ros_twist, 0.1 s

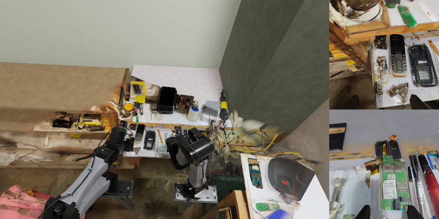R 289 -114 14, 78 -5 -62, -7 -100 -1, 48. L 229 164 131, 66 -7 -75, -11 -99 0, 70. Camera -174 -40 1029, 56 1 -83, 6 -100 3

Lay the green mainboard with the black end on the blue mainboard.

right_twist: {linear: {x: -0.008, y: -0.018, z: -0.007}, angular: {x: -0.02, y: 0.05, z: -0.07}}
right_gripper: {position: 0.051}
left_twist: {linear: {x: 0.000, y: 0.000, z: 0.000}, angular: {x: 0.00, y: 0.00, z: 0.00}}
left_gripper: {position: 0.070}
